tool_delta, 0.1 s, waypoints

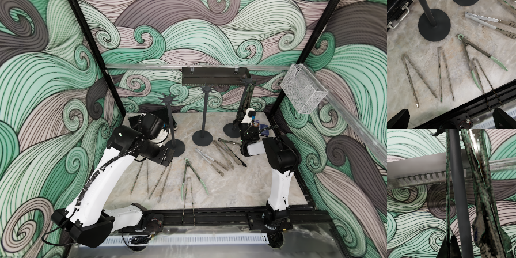R 283 617 679, -8 -35 93, 98 13 13, 2. L -130 567 344, 16 92 37, 92 0 -40, 94. Camera 865, 1 76 65, 100 -1 0

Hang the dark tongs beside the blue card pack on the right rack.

R495499501499497499520 L500500500500502500500
